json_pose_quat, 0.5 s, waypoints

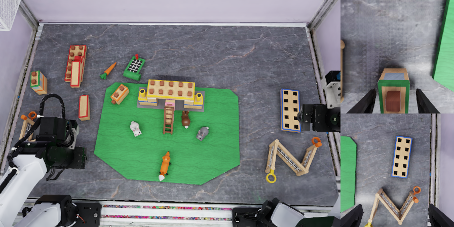R 268 -409 197, 41 1 -91, 0 -100 -1, 91. L 174 304 19, 17 -1 -99, -2 -100 0, 57. Camera -1 -28 863, 38 3 -93, 3 -100 -2
{"right": {"position": [0.268, -0.409, 0.197], "rotation": [0.004, -0.977, -0.002, -0.211], "gripper": 0.091}, "left": {"position": [0.174, 0.304, 0.019], "rotation": [0.002, 0.996, -0.008, 0.084], "gripper": 0.057}}

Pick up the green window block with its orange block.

{"right": {"position": [0.268, -0.410, 0.197], "rotation": [0.002, -0.978, -0.001, -0.211], "gripper": 0.092}, "left": {"position": [0.176, 0.305, 0.019], "rotation": [0.001, 0.996, -0.009, 0.085], "gripper": 0.054}}
